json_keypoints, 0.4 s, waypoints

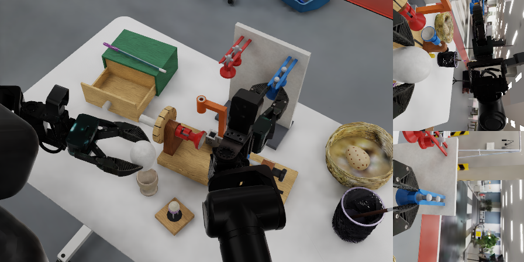R 636 -78 227, 98 13 -14, 14 -99 0, 19. L 383 74 142, 34 -93 -14, -94 -34 0, 55. Camera 18 -325 967, 47 34 -81, 59 -81 0
{"right": {"points": [518.8, -94.6, 243.9, 633.8, -59.0, 227.0, 639.1, -97.7, 226.8]}, "left": {"points": [342.3, 185.9, 159.6, 347.7, 61.4, 142.4, 418.4, 87.3, 142.2]}}

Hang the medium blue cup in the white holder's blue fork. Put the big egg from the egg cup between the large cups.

{"right": {"points": [518.8, -94.3, 243.7, 632.9, -51.4, 226.7, 640.2, -105.3, 227.0]}, "left": {"points": [341.8, 185.6, 158.7, 352.9, 62.7, 143.0, 413.8, 85.6, 141.8]}}
